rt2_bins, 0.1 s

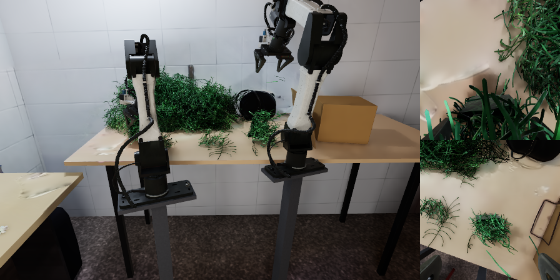R 273 -266 370, 47 3 -88, 3 -100 -1, 94. L 498 262 139, 35 34 -87, 69 -72 0, 77. Camera -587 265 471, 88 -29 -38, -32 -95 -1

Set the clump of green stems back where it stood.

0 128 128 128 128 128 128 0 128 128 128 128 129 128 63
